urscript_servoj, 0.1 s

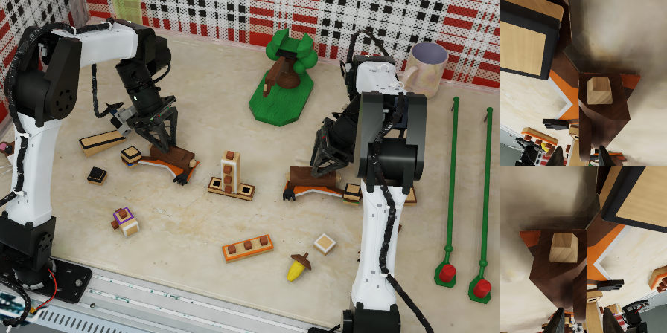R joints 11 128 104 -80 -29 87, 351 -152 62, -31 43 -85, -95 -23 22, 31. L joints -10 121 92 -75 29 -90, 327 164 62, -28 -44 -85, 96 -17 -23, 30. Camera -397 -216 952, 62 17 -77, 27 -96 0
servoj([0.1989, 2.2332, 1.8065, -1.3963, -0.5089, 1.5219]) # right
rq_move(172) # right
servoj([-0.1740, 2.1077, 1.6103, -1.3094, 0.5140, -1.5731]) # left
rq_move(175) # left

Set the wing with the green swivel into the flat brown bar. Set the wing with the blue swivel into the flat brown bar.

servoj([0.1988, 2.2300, 1.7995, -1.3804, -0.5100, 1.5264]) # right
rq_move(174) # right
servoj([-0.1736, 2.1043, 1.6016, -1.2883, 0.5164, -1.5749]) # left
rq_move(176) # left
